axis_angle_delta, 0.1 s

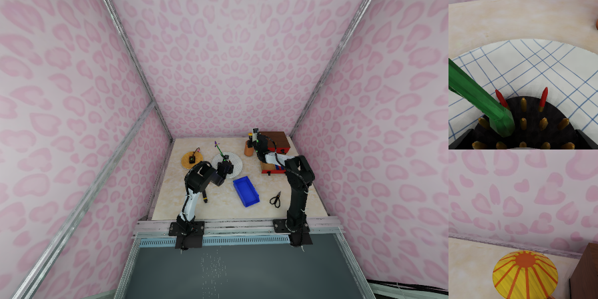R 569 -127 189, 95 21 -22, 21 -98 -1, 8. L 439 57 21, 85 -22 -47, -25 -97 -1, 76. Camera -134 87 887, 64 -1 -77, -2 -100 -1

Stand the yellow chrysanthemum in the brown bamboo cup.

right position: 0.6 0.5 -0.6; rotation: -0.24 0.81 -0.54 3.9; gripper: 0.7
left position: 0.1 -0.1 0.2; rotation: -0.58 -0.81 0.00 0.9; gripper: 6.4
